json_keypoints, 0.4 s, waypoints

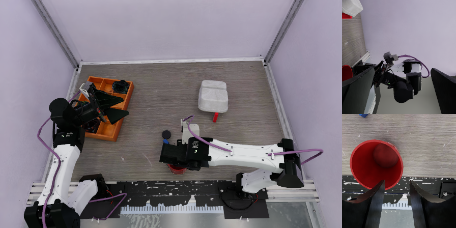R 100 -73 154, 49 3 -87, 2 -100 -2, 37. L 243 160 334, 51 -86 0, -2 -1 100, 90. Camera -141 -35 952, 49 3 -87, -1 -100 -4
{"right": {"points": [41.1, -76.0, 258.3, 99.5, -44.1, 154.4, 100.6, -101.3, 153.2]}, "left": {"points": [182.6, 263.6, 333.6, 242.2, 159.7, 388.9, 244.6, 160.7, 279.1]}}

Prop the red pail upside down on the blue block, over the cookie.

{"right": {"points": [55.2, -79.3, 204.0, 114.1, -50.1, 99.8, 114.7, -105.9, 99.4]}, "left": {"points": [182.6, 263.6, 333.5, 242.2, 159.7, 389.1, 244.6, 160.7, 278.8]}}
